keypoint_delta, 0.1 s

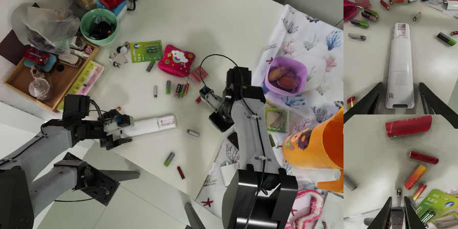R 167 733 172, -1 100 0, 76 1 65, 25. L -157 744 142, 70 70 12, 19 -2 -98, 73. Camera 758, 0 97 26, 100 0 0

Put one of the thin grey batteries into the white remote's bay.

R503514501502500499496501492 L499502499499501506500500497
